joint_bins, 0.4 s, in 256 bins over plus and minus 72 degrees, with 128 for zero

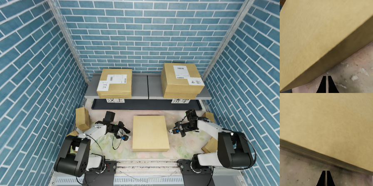R joints 2 81 37 -39 -49 -111, 213 -169 71, 3 75 -66, 89 27 36, 2. L joints -11 77 31 -23 48 113, 210 135 69, 8 -78 -63, -71 40 -58, 3. Camera -103 70 881, 64 -2 -77, -1 -100 2

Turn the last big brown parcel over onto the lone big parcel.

135 129 123 143 120 133 9 120 132 126 144 133 122 10
